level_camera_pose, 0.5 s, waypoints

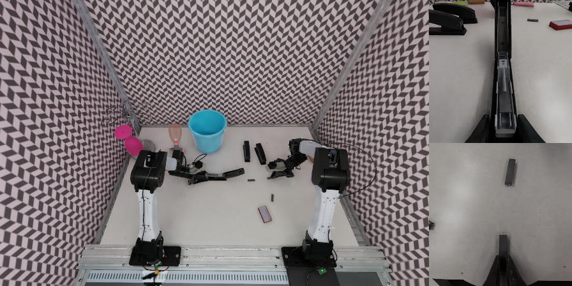R 299 871 485, -57 81 -15, -24 1 97, 9. L -58 873 485, 92 38 -2, -1 -2 -100, 31. Camera 885, -1 77 64, 100 2 0
R575718371443581485476501597009 L486718371592538498499498400031

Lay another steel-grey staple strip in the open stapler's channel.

R565704364444582488480501598003 L486718371592538498499498400019
